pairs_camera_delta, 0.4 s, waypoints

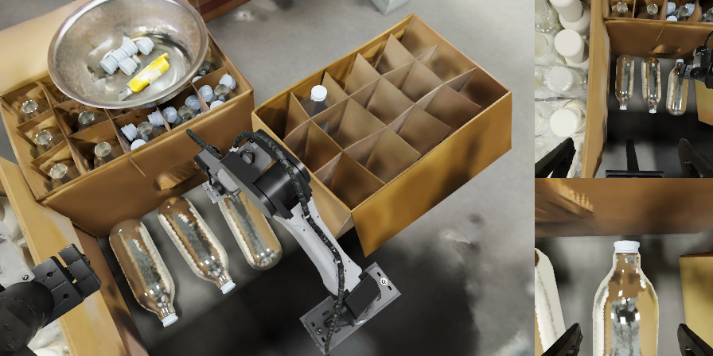R -117 19 1050, -11 5 99, 87 -48 12, 83. L -294 141 485, -27 -3 96, 82 -53 21, 93. Camera 1127, 0 -40 -92

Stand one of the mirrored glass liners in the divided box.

R: position x=+0 y=+3 z=+17 rotation rx=+0.4 ry=+0.7 rz=+0.6 grip=+1
